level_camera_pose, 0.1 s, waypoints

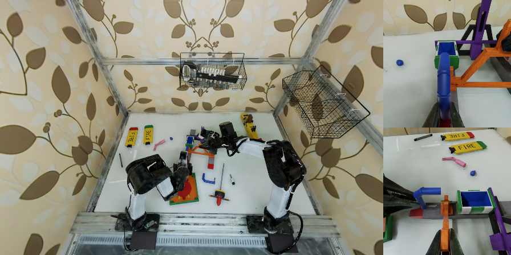R 36 750 489, -85 50 18, 21 0 98, 8. L -51 805 441, 16 26 95, 99 1 -17, 11. Camera 871, -2 77 64, 100 2 0
R509688372415550518521500598008 L487701360516526595599501483011

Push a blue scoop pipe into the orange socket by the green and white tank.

R509688372415550518521500598000 L488702361515527595599500484000
